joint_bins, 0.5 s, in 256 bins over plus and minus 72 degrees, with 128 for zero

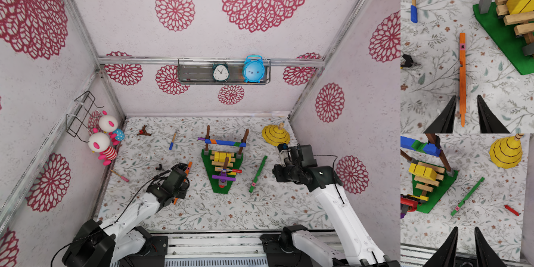R joints 7 61 62 -62 -1 0, 249 -272 204, 49 6 -87, 13 -99 0, 29. L joints -36 68 33 -23 -8 -16, 242 158 72, 51 -20 -84, -34 -94 2, 37. Camera -93 83 909, 62 -3 -79, -2 -100 2

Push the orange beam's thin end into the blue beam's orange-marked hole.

128 128 128 128 128 128 82 128 128 128 128 128 128 105
